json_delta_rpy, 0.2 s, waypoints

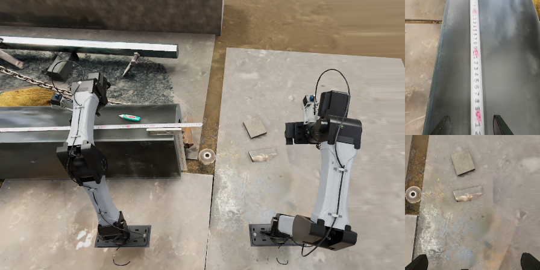R 273 -348 414, 47 0 -88, 0 -100 0, 92. L 384 474 346, -6 76 -65, 100 0 -9, 44. Camera -114 -36 1091, 50 2 -87, 0 -100 -3

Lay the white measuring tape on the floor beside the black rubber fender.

{"left": {"position": {"x": 2.2, "y": 2.6, "z": -24.4}, "rotation": {"roll": -0.4, "pitch": 3.7, "yaw": 0.5}, "grip": 0.47}}
